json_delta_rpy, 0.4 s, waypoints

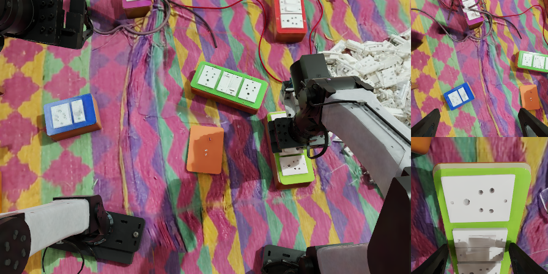R 259 -154 49, 2 1 -100, 30 -95 0, 73. L 279 277 323, 50 1 -87, 0 -100 -1, 94. Camera 12 -6 704, 32 6 -94, 19 -98 0

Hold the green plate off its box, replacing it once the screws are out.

{"right": {"position": {"x": 31.3, "y": 38.7, "z": 56.8}, "rotation": {"roll": 0.9, "pitch": -2.1, "yaw": 15.4}}, "left": {"position": {"x": -0.1, "y": -0.1, "z": 0.1}}}
